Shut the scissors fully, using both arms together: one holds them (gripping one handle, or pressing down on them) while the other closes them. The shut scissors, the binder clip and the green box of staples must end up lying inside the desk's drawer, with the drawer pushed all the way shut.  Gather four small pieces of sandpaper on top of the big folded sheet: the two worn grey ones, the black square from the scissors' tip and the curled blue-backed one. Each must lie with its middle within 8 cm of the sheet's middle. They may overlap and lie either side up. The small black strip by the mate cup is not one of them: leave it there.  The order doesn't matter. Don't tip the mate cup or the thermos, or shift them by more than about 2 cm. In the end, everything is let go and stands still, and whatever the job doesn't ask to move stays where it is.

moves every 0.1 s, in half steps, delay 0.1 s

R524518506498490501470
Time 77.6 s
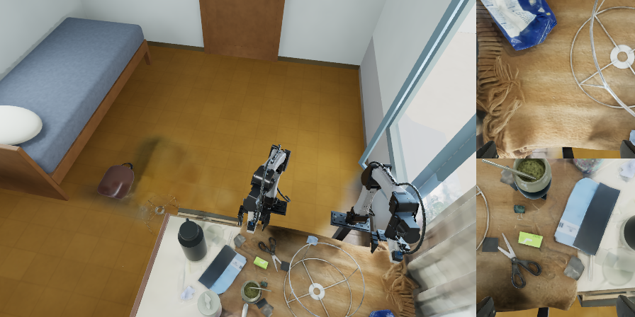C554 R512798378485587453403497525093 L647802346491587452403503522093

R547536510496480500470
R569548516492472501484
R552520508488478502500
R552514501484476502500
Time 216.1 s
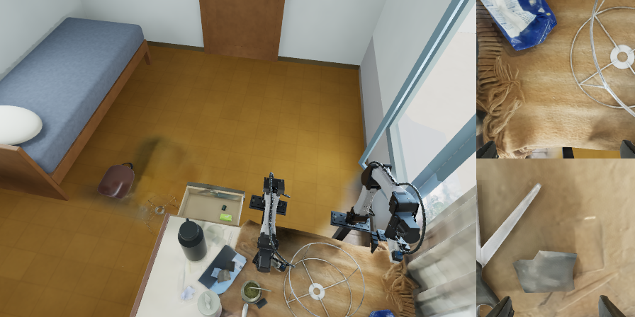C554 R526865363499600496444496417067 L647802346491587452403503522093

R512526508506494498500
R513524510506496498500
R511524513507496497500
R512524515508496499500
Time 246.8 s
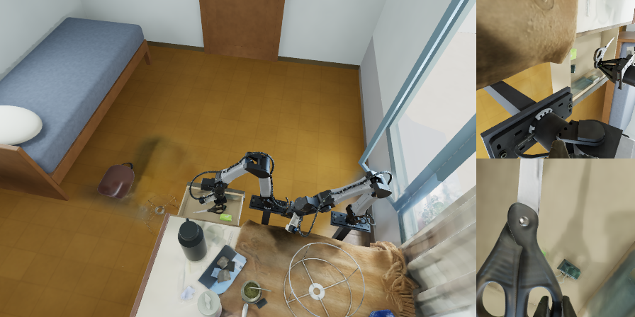C554 R465878443489599492471504596012 L550844412431572512431430520000

R415560514505506519490
R421556518507504523490
R426542518509504524490
R433536522511504524490 L497496499
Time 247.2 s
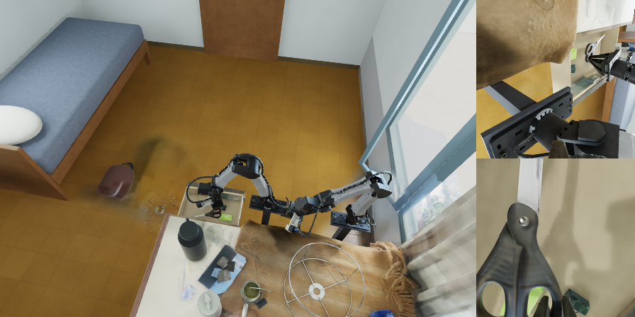C554 R462889441491599488473509596012 L550844412431572512431430520000

R440532523513504523490 L497498499
R447530523512502521490
R453528523514502518490
R456524524514502518490
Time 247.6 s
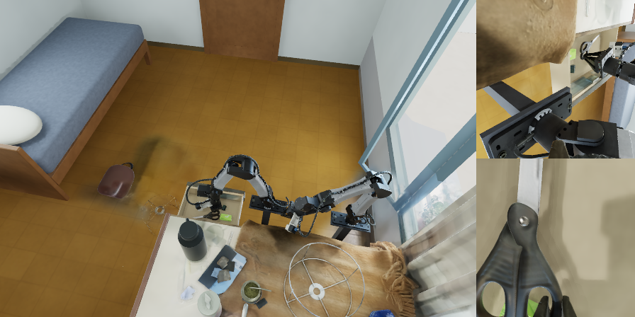C554 R460895441489599488474509596012 L550843412431571512431430520000

R458520525514502518490
R460518524513502516490
R460518524513502516490
R460518524513502516490
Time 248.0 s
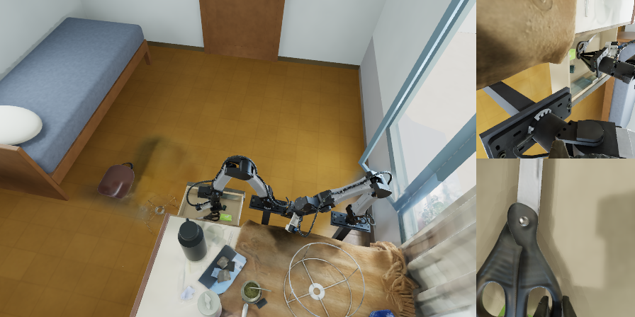C554 R460898441488599488473509596012 L550843412431571512432430520000

R460514524513502516490
R464510525514502514490
R464506525514502514490
R464502525514502514490
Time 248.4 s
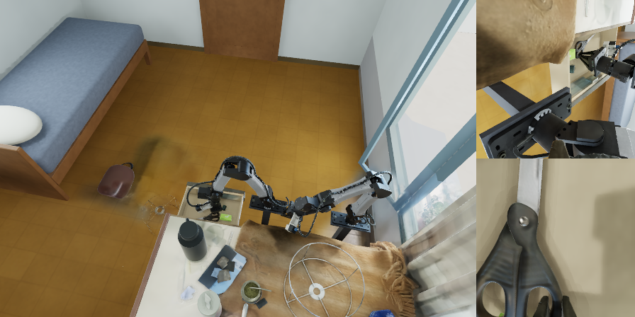C554 R459900441488599488473509596012 L550843412431571512432430520000

R464502525514502514490
R464502525514502514490
R464502525514502514490
R466502524514502514490
R472500522511502513490
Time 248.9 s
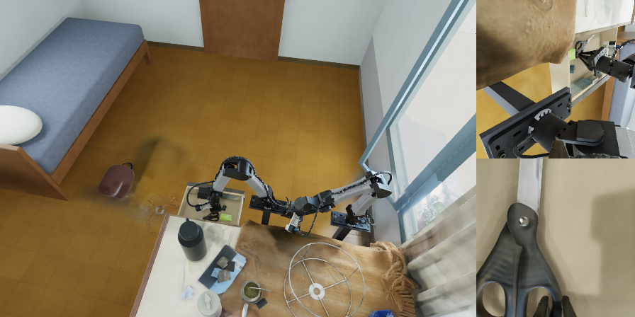C554 R458900442485598490473506596012 L550843412431571512432430520000

R479498517508502510490
R487496510504500505490
R494498507
R497498503
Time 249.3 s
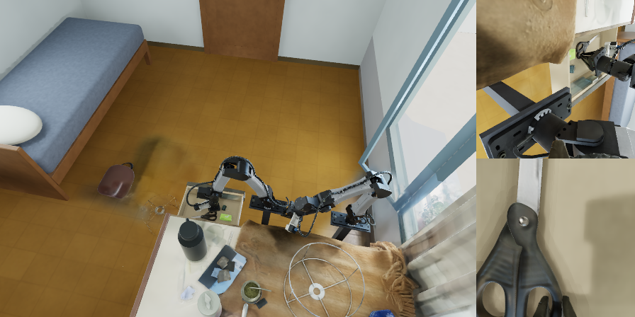C554 R455900444482598494474501596012 L550843412431571512432430520000

hold
hold
hold
hold
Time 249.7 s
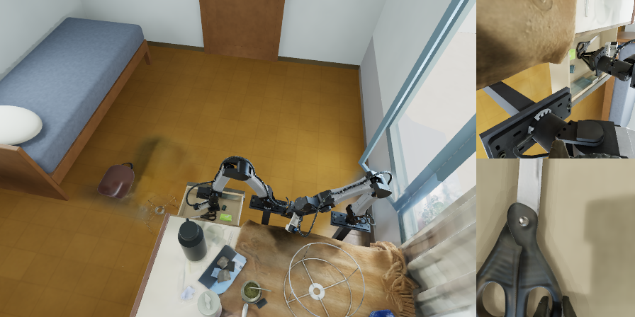C554 R455900444481598494474501596012 L550843412431571512432430520000

R504500499
R504502499
hold
hold
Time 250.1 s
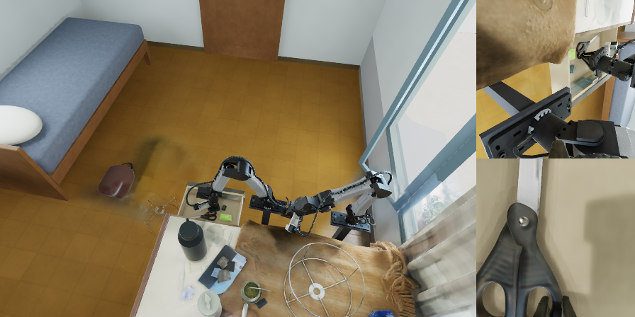C554 R455900444482598494473501596012 L550843412431571512432430520000

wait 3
R499498498500500500514
R499498498500500500511
R499498498500500500509
hold
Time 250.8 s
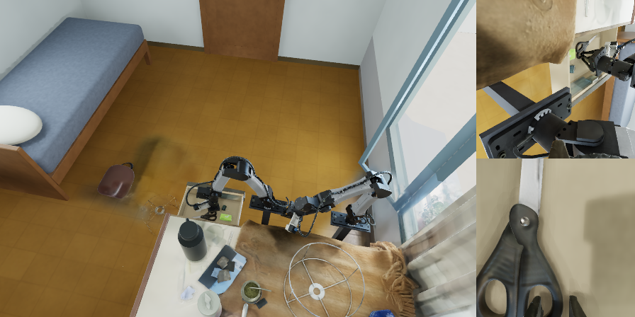C554 R455900444482598494473501596022 L550843412431571512432430520000

hold
hold
R502454499
R503410501
R499366513
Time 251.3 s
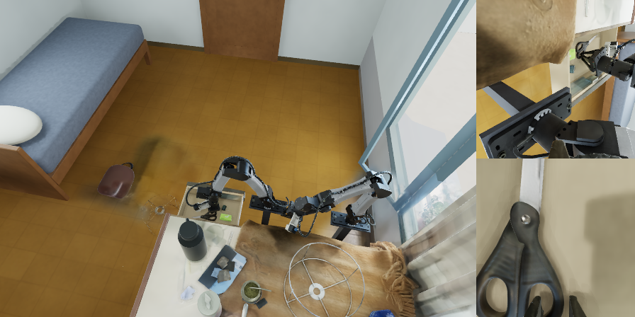C554 R457898444485599493473502596022 L550843412431571512432430520000

R495342526500502506500
R502390523
R520448514
R528492500500498489500
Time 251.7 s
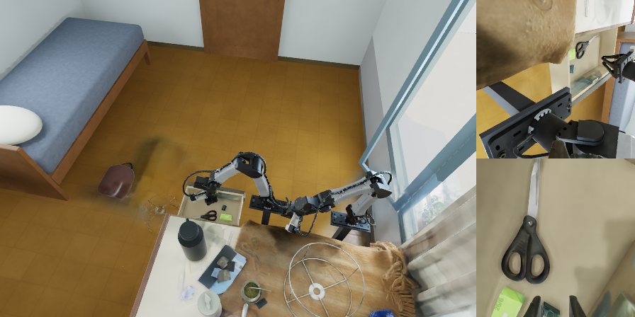C554 R452878447477597494475500597022 L550843412431571512432430520000

R523502498499498492500
R512500498
R506498500
R506498498
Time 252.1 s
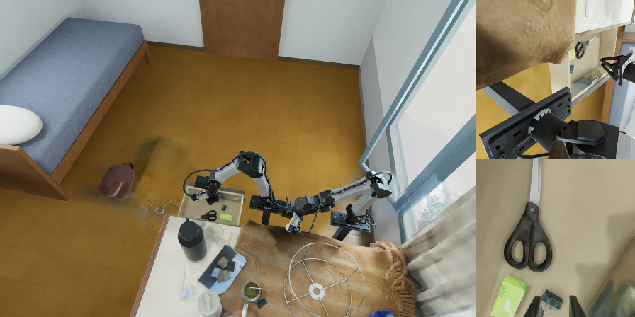C554 R455878447481598494474501597022 L550843412431571512432430520000

R504498499
hold
hold
R498494501
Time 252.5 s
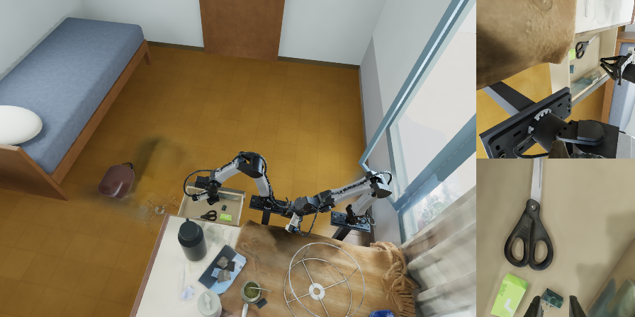C554 R456879447482598494474502597022 L550843412431571512432430520000

R498494501
R498496501
hold
hold
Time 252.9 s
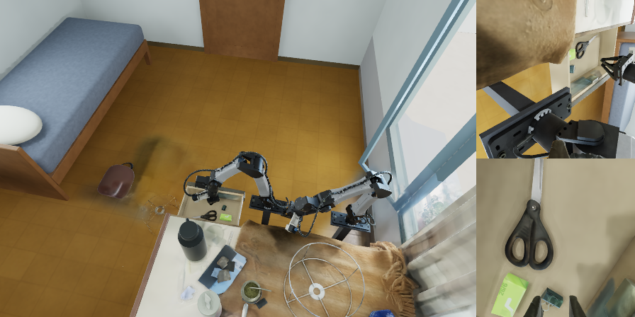C554 R455878447481598494474501597022 L550843412431571512432430520000

hold
R508488525496508495500
R516476552492514490500
R523464575489522487500
R513464561490518491500
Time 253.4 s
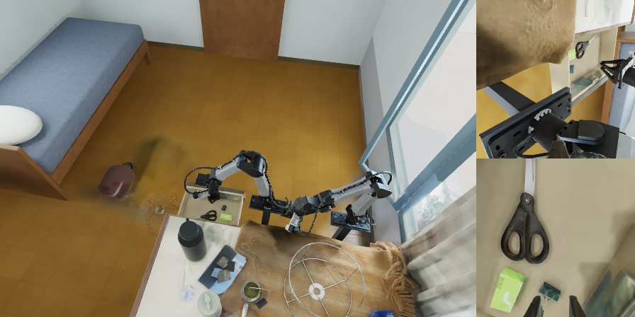C554 R458876453485599492481505598022 L550843412431571512432430520000

R516472558490516491500
R524480557487514488500
R527482569484516487500
R521490560487514488500
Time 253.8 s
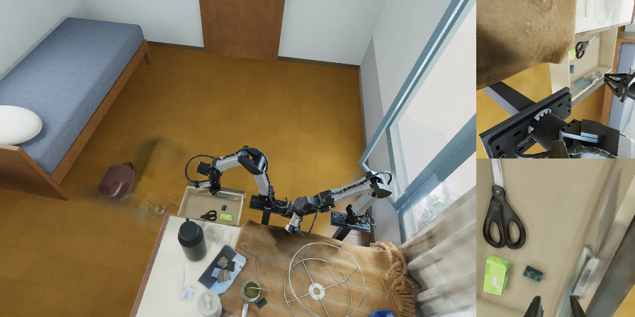C554 R459871465486598489492510599022 L550843412431571512432430520000

R524502557485514484500
R530514555484512481500
R532516567481516479500
R529512557485514484500
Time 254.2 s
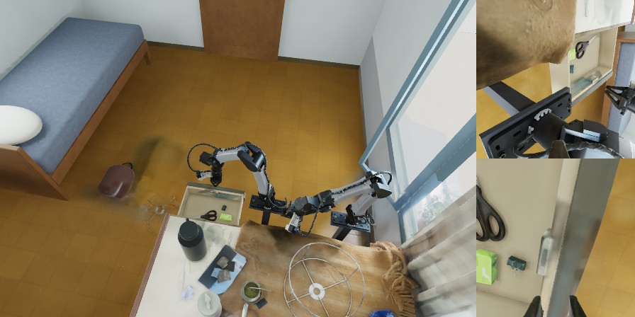C554 R462870476489598485503515599022 L550843412431571512432430520000

R527522554485514484500
R529534551483514483500
R527544558482514481500
R523566538485512484500
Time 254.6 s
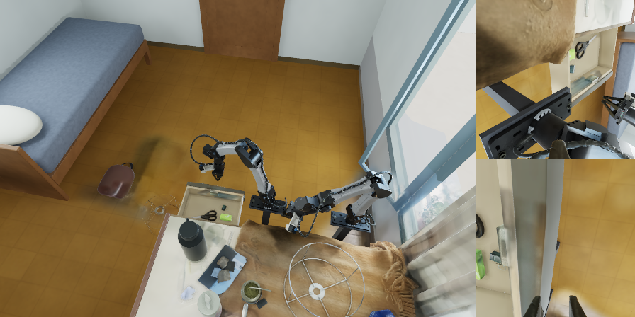C554 R465873487493598481513520597022 L550843412431571512432430520000

R516582509489506489500
R508586488491500493500
R499576460493498494500
R489562438495498498500
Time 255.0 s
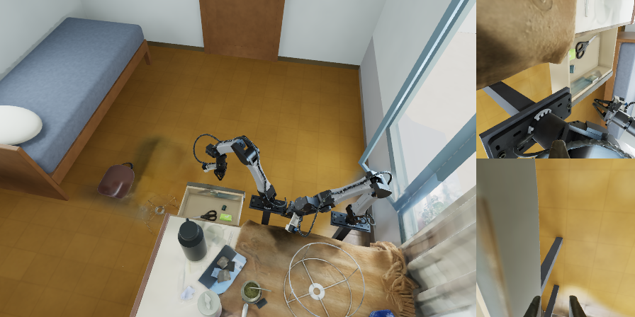C554 R468883489496597477517523596022 L550843412431571512432430520000

R482542415
R479526407
R477510423
R477498413
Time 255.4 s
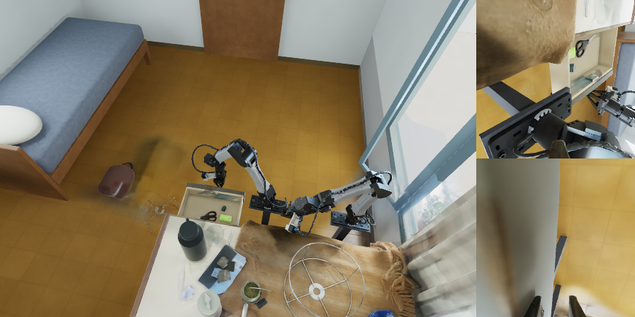C554 R467888477497598478515522596022 L550843412431571512432430520000

R477498402496504500500
R475498398494504500500
R476498395494504500500
R476498395494504500500
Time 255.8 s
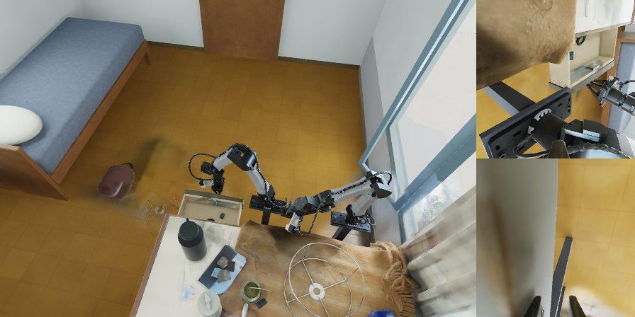C554 R464888464498598479515521597022 L550843412431571512432430520000

R477498397493506503500
R478498395492506501500
R478498393492506501500
R480498398492506501500
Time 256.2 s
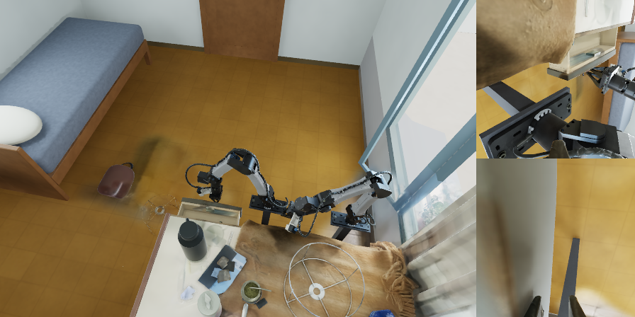C554 R462888451498598481514519597022 L550843412431571512432430520000

R480498400490506502500
R481498407490506502500
R484498420490506502500
R485498429492506501500
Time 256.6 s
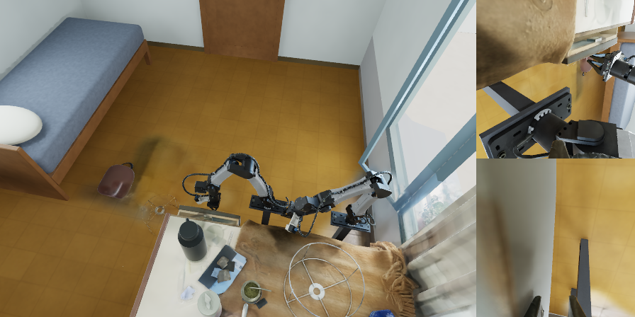C554 R460888439498598481515519597022 L550843412431571512432430520000

R488498436492504501500
R488498442492504501500
R489498449492502501500
R491498454492502501500
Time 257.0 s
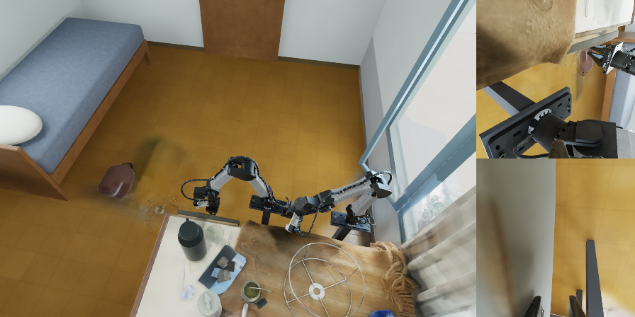C554 R459888432497598481516520597022 L550843412431571512432430520000

R490500459492502501500
R490500459492500501500
R490500459494500500500
R491500456494498500500
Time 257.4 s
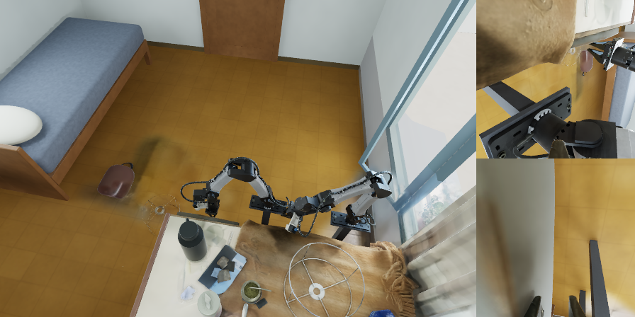C554 R458888430497598481518520596022 L550843412431571512432430520000

R491500461494498500500
R491500467494498500500
R492500475494498500500
R492500475494498500500
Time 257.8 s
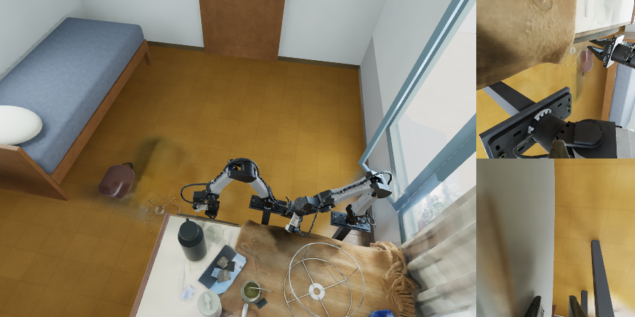C554 R458888428497598481518520596022 L550843412431571512432430520000

R492500475494498500500
R492500475494498500500
R492500475494496500500
R493500477494496500500
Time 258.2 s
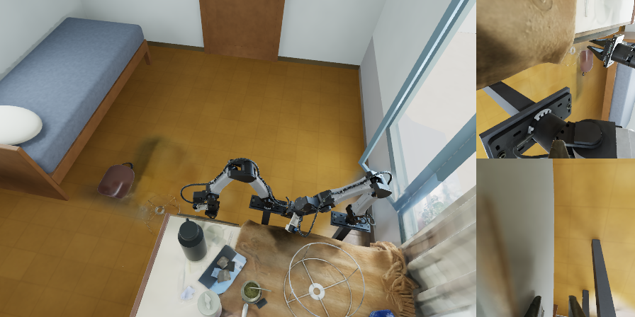C554 R458888428497598481519519596021 L550843412431571512432430520000

R493500477492494501500
R493500477492494501500
R493500477490494502500
R493500477490494502500
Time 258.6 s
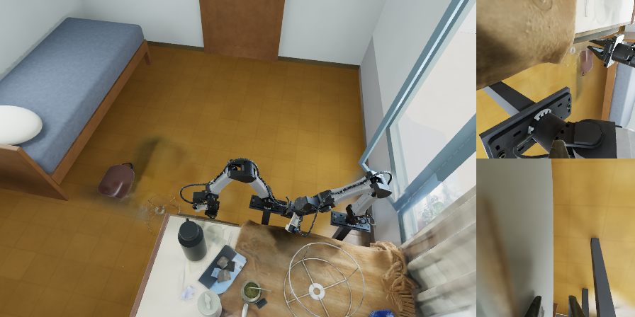C554 R458888428498598482520518596021 L550843412431571512432430520000

R493500477491494504500
R493500477491494504500
R493500477491494504500
R493500477491494504500
R493500477491494504500
R498488505491494504500
R502476532491494504500
R504468550491496504500
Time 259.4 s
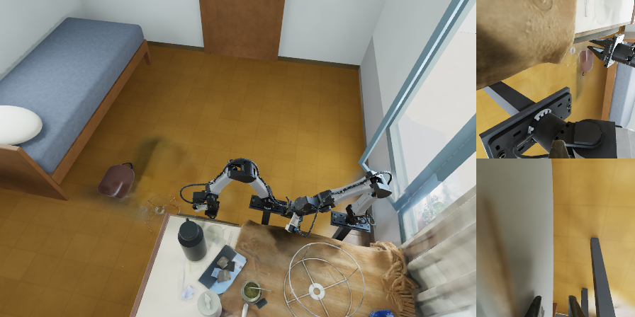C554 R458887428498598480518520596021 L550843412431571512432430520000

R504432561494498502500
R505400569
R509374563507500502500
R518368553508502499500
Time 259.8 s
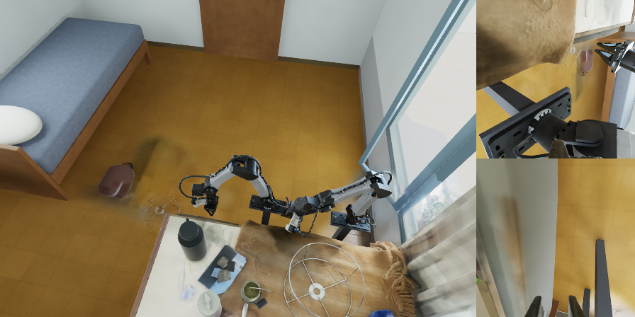C554 R455875432494596473515527595021 L550843412431571512432430520000

R530414544508502493500
R537460539508504488500
R538496537509504484500
R532506537509506486500
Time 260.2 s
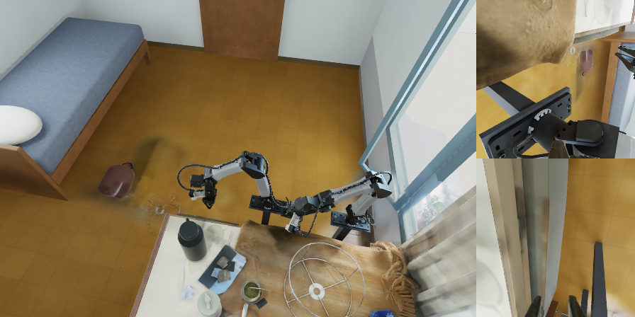C554 R456863433494596473513528595021 L550843412431571512432430520000

R523504536510506492500
R516504537510506494500
R513504534511506496500
R509504524509502496500
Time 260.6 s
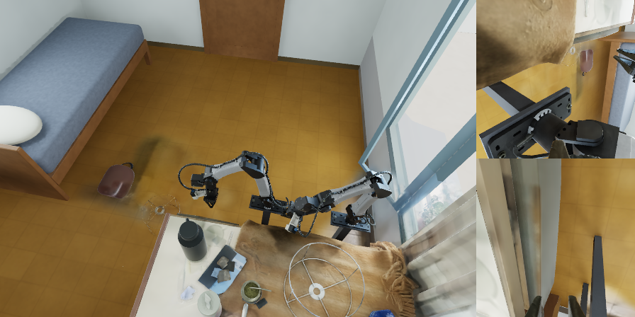C554 R458864436497597474516526595021 L550843412431571512432430520000

R508502514506500498500
R505502507
hold
hold
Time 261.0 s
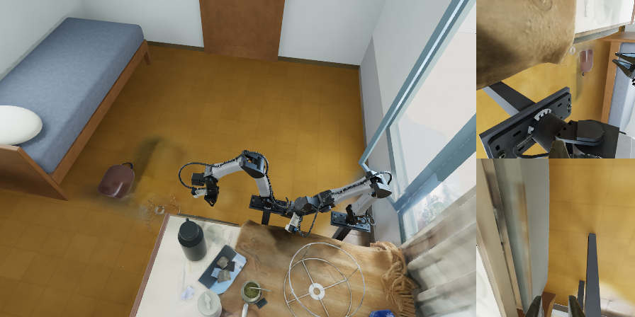C554 R459864438498597477516523596021 L550843412431571512432430520000

hold
hold
hold
hold
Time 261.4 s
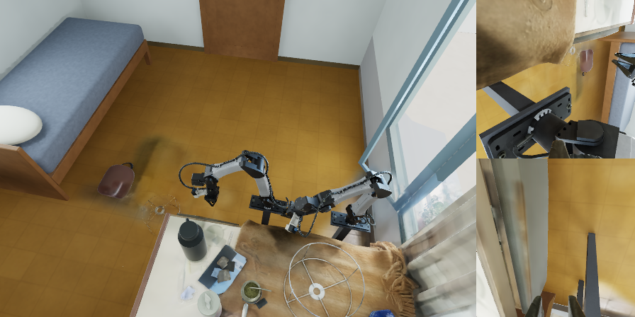C554 R459864438498597477516523596021 L550843412431571512432430520000

hold
hold
hold
hold
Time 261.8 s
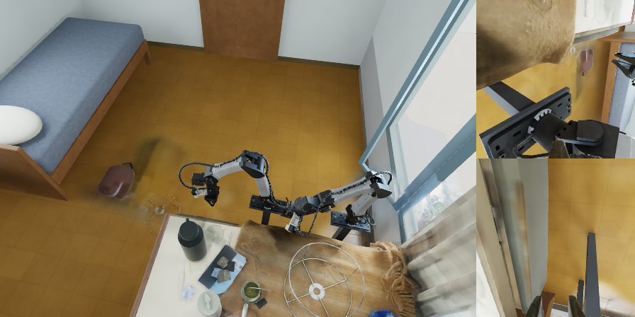C554 R459864438498597477516523596021 L550843412431571512432430520000

hold
hold
hold
hold
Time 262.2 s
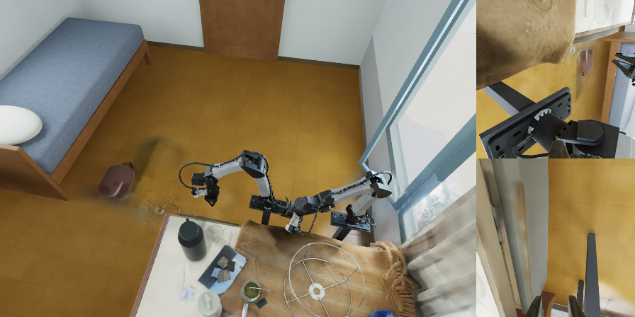C554 R459864438498597477516523596021 L550843412431571512432430520000

hold
hold
hold
hold
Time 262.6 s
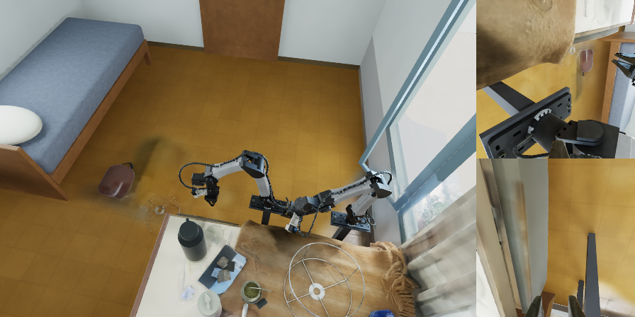C554 R459864438498597477516523596021 L550843412431571512432430520000

done
